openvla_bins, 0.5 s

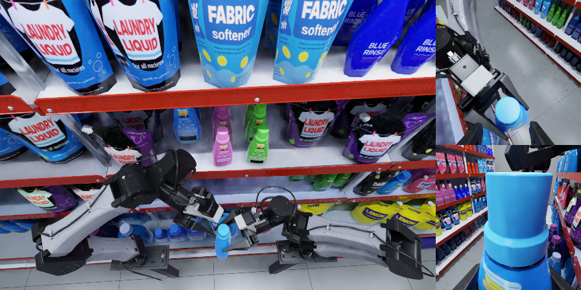R 12 269 676, -93 31 -21, -37 -77 51, 60. L -9 199 602, 75 61 26, -47 76 -45, 49. Camera 969, -3 -54 -84

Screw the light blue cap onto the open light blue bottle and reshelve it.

128 127 128 128 128 128 55 127 126 127 128 129 129 137
